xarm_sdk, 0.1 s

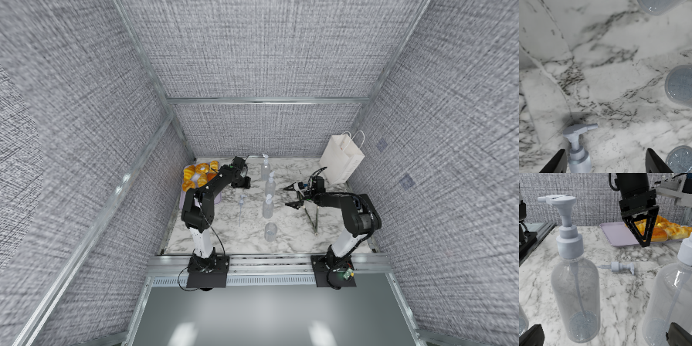R 310 -98 148, 2 99 -12, 100 -2 0, 92. L 402 139 116, 27 -26 -93, -22 -95 20, 55. Camera -120 56 905, 62 -1 -79, -1 -100 0
right.set_servo_cartesian([310.0, -97.8, 147.8, 179.3, -82.9, 89.5])
right.set_gripper_position(841)
left.set_servo_cartesian([402.1, 138.5, 116.1, 167.9, -18.3, -9.2])
left.set_gripper_position(504)

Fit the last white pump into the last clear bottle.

right.set_servo_cartesian([257.9, -93.6, 139.4, 196.1, -83.5, 77.4])
right.set_gripper_position(850)
left.set_servo_cartesian([392.9, 144.8, 105.1, 171.7, -10.3, -7.1])
left.set_gripper_position(508)
